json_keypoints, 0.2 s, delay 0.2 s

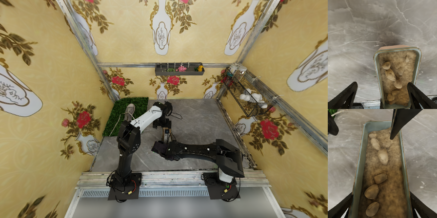R 224 31 71, 66 1 -75, 3 -100 1, 81. L 324 65 105, -2 -4 -100, -8 -100 4, 92. Camera -51 52 789, 64 0 -77, -1 -100 -1
{"right": {"points": [145.1, 29.6, 161.3, 222.5, 81.5, 70.4, 225.6, -19.4, 71.6]}, "left": {"points": [326.6, 69.3, 224.8, 319.2, 9.0, 107.1, 328.6, 120.3, 102.6]}}

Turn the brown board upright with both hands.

{"right": {"points": [153.4, -20.6, 158.4, 230.2, 28.6, 67.4, 233.3, -65.6, 67.8]}, "left": {"points": [289.4, 177.0, 247.3, 301.3, 94.1, 144.7, 355.9, 191.5, 133.7]}}
